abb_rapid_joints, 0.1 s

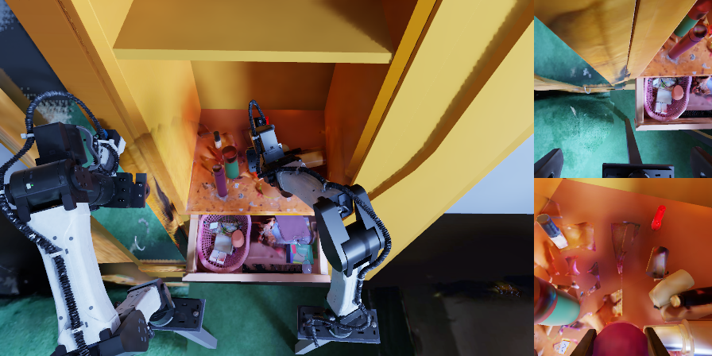R joints 31 106 72 -8 11 8, 452 3 137, 73 22 -65, 30 -95 2, 35. L joints 22 63 92 -91 10 18, 192 278 319, 50 0 -87, 2 -100 1, 94. Camera -127 -37 895, 54 2 -84, 5 -100 2
T_ROB_R: MoveAbsJ [30.5,105.6,72.5,-8.4,10.6,7.9], vmax, fine, tool0;
T_ROB_R: g_MoveTo 35.2;
T_ROB_L: MoveAbsJ [22.4,62.7,92.0,-91.3,10.5,18.3], vmax, fine, tool0;
T_ROB_L: g_MoveTo 94.0;

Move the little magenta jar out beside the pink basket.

T_ROB_R: MoveAbsJ [34.1,98.3,64.6,-1.4,10.2,9.4], vmax, fine, tool0;
T_ROB_R: g_MoveTo 21.6;
